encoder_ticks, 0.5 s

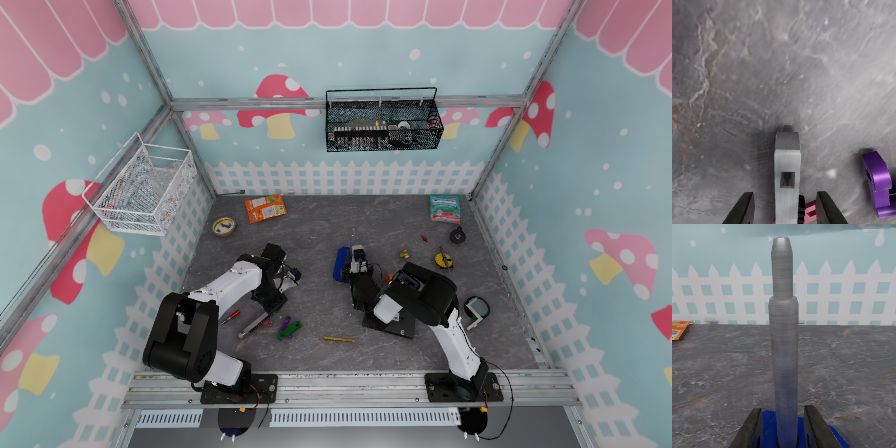R joints 51 128 46 83 44 0, 389 -17 86, 99 11 0, 11 -99 -1, 27. L joints -16 85 49 -53 0 30, 224 240 35, 1 0 -100, -72 -69 -1, 38. Camera -125 46 876, 63 -1 -78, -1 -100 0
2623,3501,2569,2987,2554,2050,27,1861,3014,2602,1447,2049,2389,38

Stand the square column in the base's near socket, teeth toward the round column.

2623,3501,2569,2987,2554,2050,28,1863,3034,2571,1487,2049,2392,38
